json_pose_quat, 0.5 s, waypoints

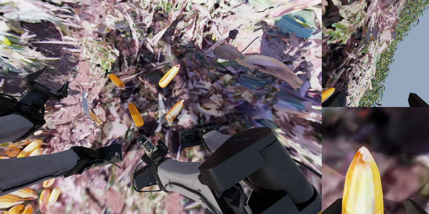R -15 0 120, 32 13 -94, 54 -84 6, 74. L 354 348 299, 90 -39 -20, 34 34 88, 78. Camera 48 -14 715, 24 -11 -96, -18 -98 7
{"right": {"position": [-0.015, 0.000, 0.120], "rotation": [0.019, -0.943, -0.280, -0.177], "gripper": 0.074}, "left": {"position": [0.354, 0.348, 0.299], "rotation": [0.594, 0.532, 0.564, 0.217], "gripper": 0.078}}

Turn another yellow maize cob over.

{"right": {"position": [-0.020, 0.013, 0.111], "rotation": [0.045, -0.944, -0.287, -0.156], "gripper": 0.064}, "left": {"rotation": [0.592, 0.532, 0.565, 0.216], "gripper": 0.079}}
